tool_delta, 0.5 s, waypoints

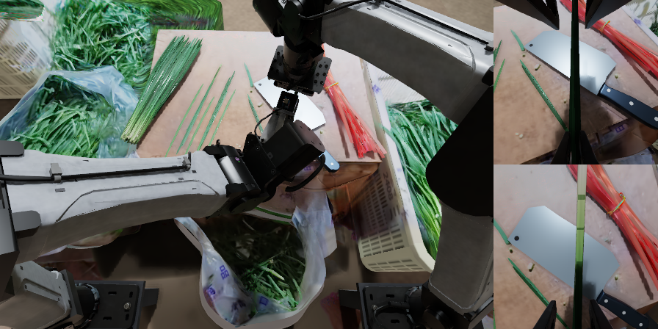R 108 445 382, 13 94 32, 93 -1 -36, 33. L 67 476 264, 26 64 72, 94 1 -35, 11. Camera 561, 0 91 41, 100 0 0

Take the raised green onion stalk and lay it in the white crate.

R502502501501499499496 L500500500500500500497
